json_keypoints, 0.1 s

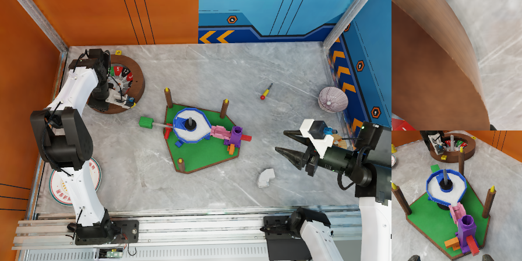R 212 -214 275, 51 76 -41, 83 -56 -1, 46. L 454 360 43, 4 25 -97, -99 14 -1, 42. Camera 33 21 837, 36 -1 -93, -3 -100 0
{"right": {"points": [151.3, -304.8, 324.1, 184.6, -195.3, 275.2, 239.4, -232.2, 274.6]}, "left": {"points": [449.0, 330.1, 158.9, 423.1, 364.9, 42.8, 484.9, 356.1, 43.1]}}

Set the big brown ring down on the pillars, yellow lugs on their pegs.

{"right": {"points": [160.5, -299.4, 378.3, 197.0, -187.2, 340.8, 246.9, -221.8, 335.4]}, "left": {"points": [446.9, 325.9, 189.3, 442.8, 355.7, 72.7, 462.6, 352.9, 73.0]}}
